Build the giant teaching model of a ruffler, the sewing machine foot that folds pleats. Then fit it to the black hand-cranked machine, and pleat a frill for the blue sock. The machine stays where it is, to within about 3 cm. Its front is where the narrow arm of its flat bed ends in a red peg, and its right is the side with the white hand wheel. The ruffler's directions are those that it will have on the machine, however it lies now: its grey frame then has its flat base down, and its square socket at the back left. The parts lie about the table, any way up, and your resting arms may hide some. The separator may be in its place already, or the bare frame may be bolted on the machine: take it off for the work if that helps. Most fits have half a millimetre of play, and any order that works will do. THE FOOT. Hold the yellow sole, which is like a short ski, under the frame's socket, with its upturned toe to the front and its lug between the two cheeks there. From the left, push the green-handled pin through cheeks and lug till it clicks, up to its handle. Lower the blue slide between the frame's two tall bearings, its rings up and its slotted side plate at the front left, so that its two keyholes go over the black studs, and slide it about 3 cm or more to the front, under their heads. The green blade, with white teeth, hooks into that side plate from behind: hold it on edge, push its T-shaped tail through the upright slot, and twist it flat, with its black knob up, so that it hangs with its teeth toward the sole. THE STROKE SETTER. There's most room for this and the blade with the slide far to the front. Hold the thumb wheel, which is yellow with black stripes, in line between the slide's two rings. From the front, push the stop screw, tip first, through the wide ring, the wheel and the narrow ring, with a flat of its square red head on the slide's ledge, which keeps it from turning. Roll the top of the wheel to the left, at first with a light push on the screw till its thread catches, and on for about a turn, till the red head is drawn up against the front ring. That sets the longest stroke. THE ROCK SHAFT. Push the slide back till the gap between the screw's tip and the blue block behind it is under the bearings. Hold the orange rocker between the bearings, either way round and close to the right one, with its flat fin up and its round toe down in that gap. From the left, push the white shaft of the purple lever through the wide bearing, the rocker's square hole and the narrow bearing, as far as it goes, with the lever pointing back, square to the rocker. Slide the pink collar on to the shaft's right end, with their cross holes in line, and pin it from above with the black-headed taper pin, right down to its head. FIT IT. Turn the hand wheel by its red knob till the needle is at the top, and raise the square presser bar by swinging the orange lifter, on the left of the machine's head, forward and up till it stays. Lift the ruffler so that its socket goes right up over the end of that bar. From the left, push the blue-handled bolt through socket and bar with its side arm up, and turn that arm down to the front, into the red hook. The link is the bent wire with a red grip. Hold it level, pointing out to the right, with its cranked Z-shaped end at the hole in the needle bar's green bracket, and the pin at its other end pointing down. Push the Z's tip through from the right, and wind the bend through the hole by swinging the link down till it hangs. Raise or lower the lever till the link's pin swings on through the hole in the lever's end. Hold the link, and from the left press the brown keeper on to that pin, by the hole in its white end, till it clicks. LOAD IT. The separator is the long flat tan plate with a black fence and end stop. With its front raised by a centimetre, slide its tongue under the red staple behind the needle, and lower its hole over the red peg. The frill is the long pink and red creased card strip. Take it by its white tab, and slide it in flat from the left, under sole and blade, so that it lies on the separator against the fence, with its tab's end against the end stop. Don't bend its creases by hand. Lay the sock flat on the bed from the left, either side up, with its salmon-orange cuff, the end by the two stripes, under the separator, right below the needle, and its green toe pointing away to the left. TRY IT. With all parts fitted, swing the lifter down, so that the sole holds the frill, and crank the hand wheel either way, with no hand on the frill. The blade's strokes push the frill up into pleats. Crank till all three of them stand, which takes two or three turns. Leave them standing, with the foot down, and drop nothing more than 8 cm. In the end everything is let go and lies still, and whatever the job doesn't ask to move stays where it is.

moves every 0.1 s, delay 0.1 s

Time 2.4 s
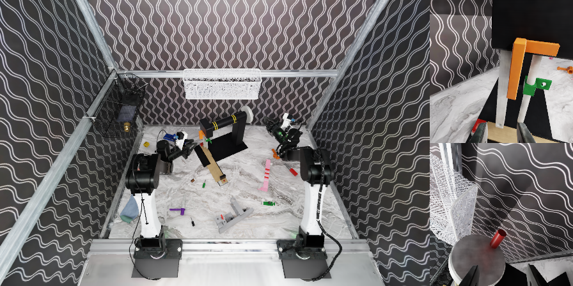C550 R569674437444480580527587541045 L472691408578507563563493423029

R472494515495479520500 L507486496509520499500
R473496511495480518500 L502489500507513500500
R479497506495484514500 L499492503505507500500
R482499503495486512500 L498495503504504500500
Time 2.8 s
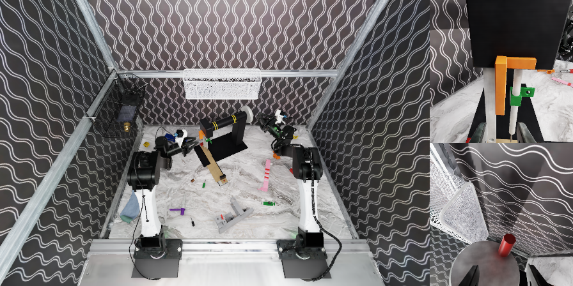C550 R562673444434472570503592539045 L475687408587502548549498413029

R484499502496488510500 L498497502503503500500
R485498502498489508500 L499497502
R486500501498490507500 L499497502
R487501500498491506500 L498497503
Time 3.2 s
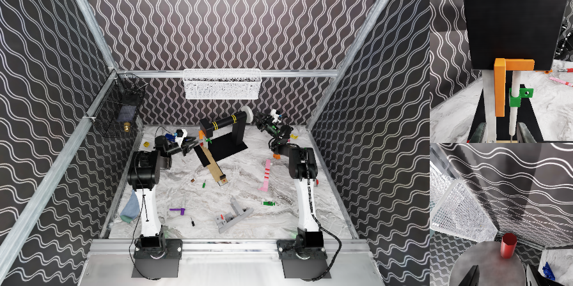C550 R558674445430469565490594534045 L475687408588501547547499412029

R489501501501493504500 L498497503
R490502502503495503500 L498498502
R491502502504497501500 L499498501
R493502501503498501500
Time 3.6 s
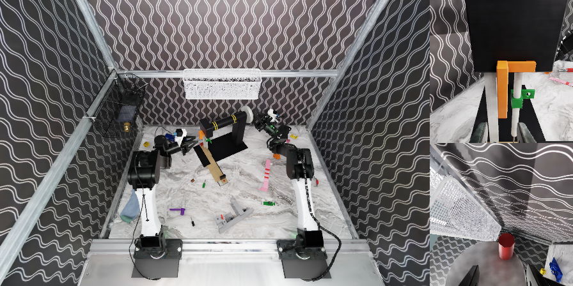C550 R555675447428467561484593532045 L474686408589500546546500411029

R494500499503498500500
R496498499503499500500
R497498499
R497499499
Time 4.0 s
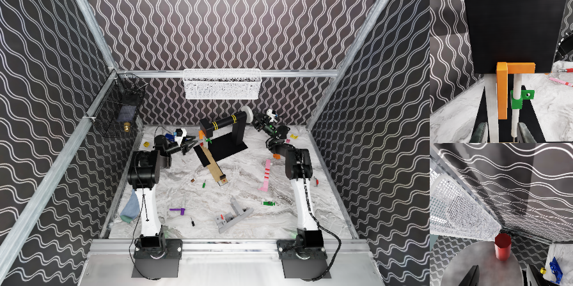C550 R554675447427466560483593532045 L474686408589500545545501411029

R497499499
R497499499
R498500499
hold
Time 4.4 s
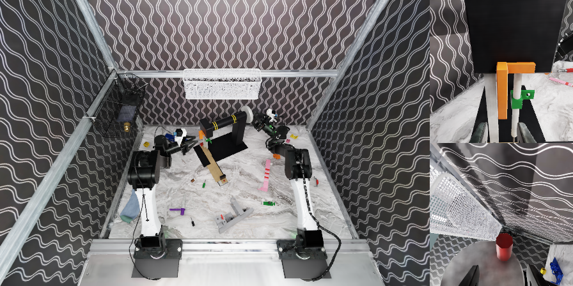C550 R554675447427465559483593534045 L474686408589500545545500411029

hold
hold
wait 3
R497502506497501500500 L508500503
R494504512495501500500 L516500506
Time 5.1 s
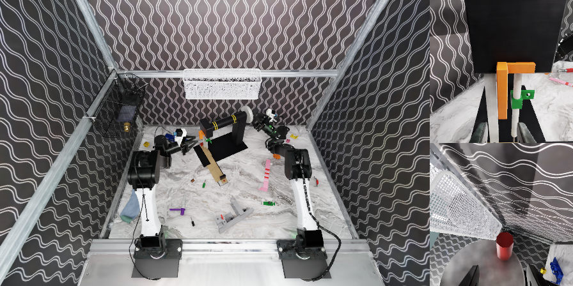C550 R553675447427465559483592535045 L474686408589500545545501411029

R495505511495501500500 L514501506
R491505513495501500500 L516502506
R490506514495502500500 L514503506
R490504516495502500500 L512503507
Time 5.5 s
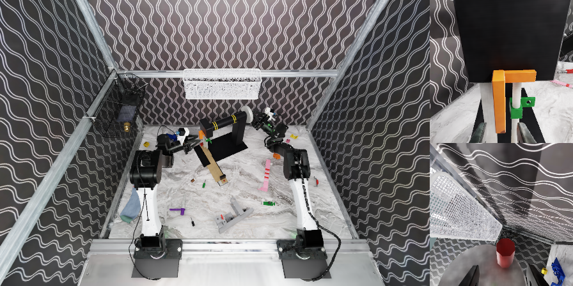C550 R551674448426465558483592534045 L478686410590499544544502410029

R491504515495503500500 L511503507
R493502511497503500500 L507503505
R496501509498503500500 L504503503
R497500507499502500500 L502503502
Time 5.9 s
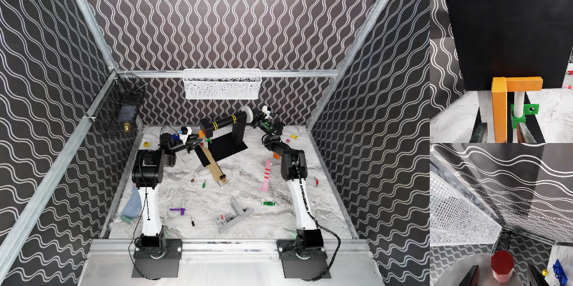C550 R547673451426465558483593533045 L480686411589500545545502411029

R497498506500502500500 L502503502
R497498505 L502503501
R498500505500502500494 L502503501
R499502505499502500494 L502502501
